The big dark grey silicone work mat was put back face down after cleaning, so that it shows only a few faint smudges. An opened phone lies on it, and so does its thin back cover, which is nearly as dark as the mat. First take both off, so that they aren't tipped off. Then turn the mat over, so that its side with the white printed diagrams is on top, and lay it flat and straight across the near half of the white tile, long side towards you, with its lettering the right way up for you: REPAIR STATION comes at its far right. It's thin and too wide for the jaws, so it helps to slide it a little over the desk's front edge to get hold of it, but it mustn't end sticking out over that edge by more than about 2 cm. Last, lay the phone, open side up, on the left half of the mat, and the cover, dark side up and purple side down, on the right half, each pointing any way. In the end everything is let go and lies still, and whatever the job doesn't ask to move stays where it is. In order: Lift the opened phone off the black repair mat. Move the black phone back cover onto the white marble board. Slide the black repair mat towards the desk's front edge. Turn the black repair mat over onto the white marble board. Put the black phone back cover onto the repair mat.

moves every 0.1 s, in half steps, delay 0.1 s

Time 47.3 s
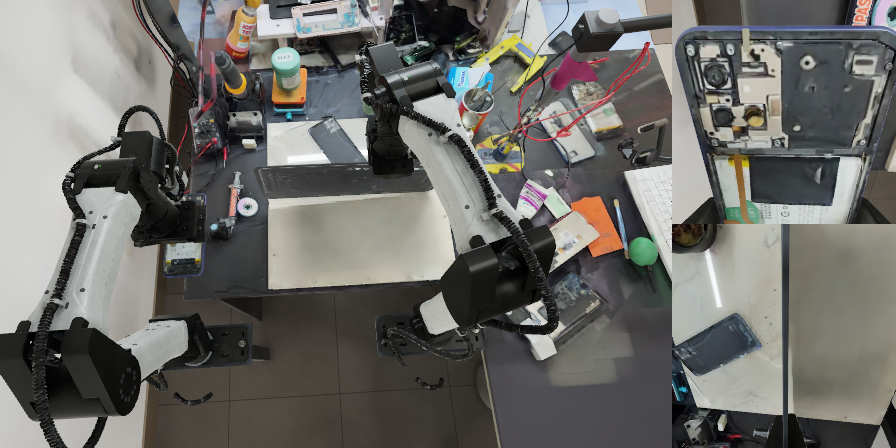C571 R522670334495599510507510401002 L430687306500600500600500507074

R506526509503504493499
R506526509503502493499
R506526509501502494499
R506526509501502494499
R506526509501502494499
R506526509501502494499
R506526509501502494499
R506526507501502494499
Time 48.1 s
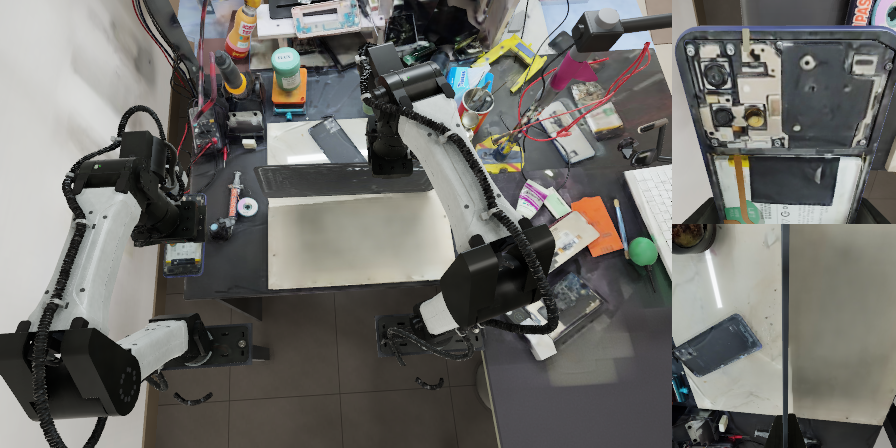C571 R522671335495599510506510401002 L430687306500600500600500507074

R506518507502502489499
R506510507501502485499
R507516507503500483499
R510520508502502481499
R512522510503502483514
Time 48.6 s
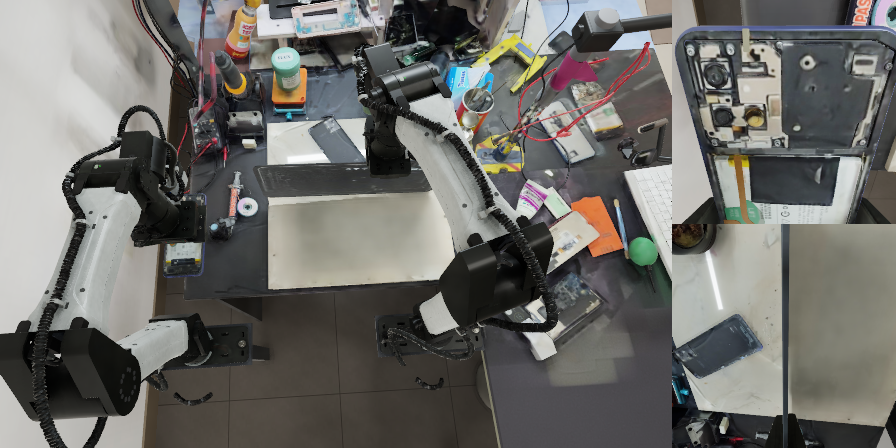C571 R521671335497599510505510401002 L430687306500600500600500507074

R514522507503502485505
R516520497504502489500
R511514484505502495500
R500514457512494500519
R489510435524486505519
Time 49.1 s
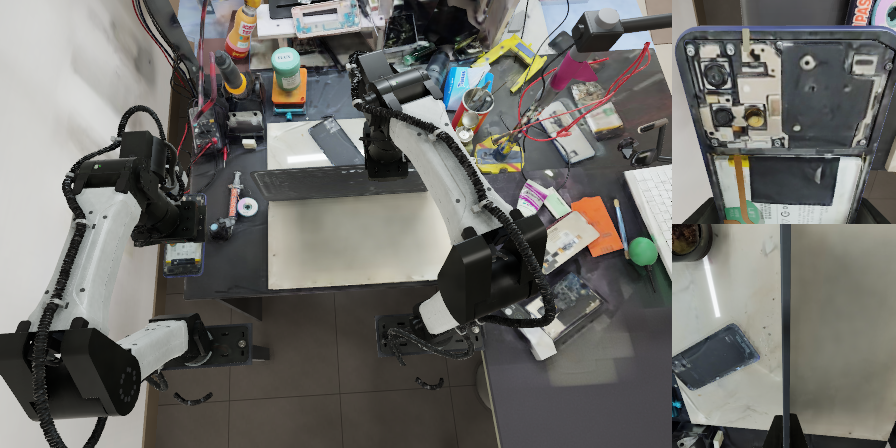C571 R522676334501600509506509401007 L430687306500600500600500507074

R486498442526484507510
R481500445530476506516
R480514451530470506515
R483520458525474501508
R486522462527468501513
